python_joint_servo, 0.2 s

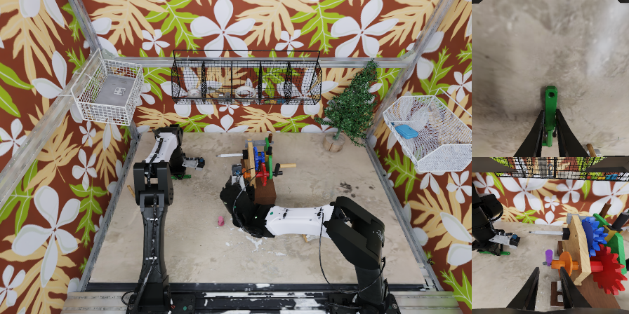R joints 60 115 73 18 53 18, 368 79 168, 96 8 -26, 9 -100 2, 32. L joints 2 148 131 -74 -1 86, 493 319 14, -1 1 -100, -100 -6 1, 14. Camera -125 85 874, 64 -1 -77, -1 -100 0
right.servo_j([1.056, 2.015, 1.272, 0.322, 0.931, 0.319])
right.gripper.move(0.032)
left.servo_j([0.034, 2.578, 2.294, -1.291, -0.013, 1.504])
left.gripper.move(0.014)

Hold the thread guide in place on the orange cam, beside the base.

right.servo_j([1.068, 1.900, 1.173, 0.337, 0.807, 0.013])
left.servo_j([0.034, 2.549, 2.383, -1.409, 0.028, 1.431])
left.gripper.move(0.000)
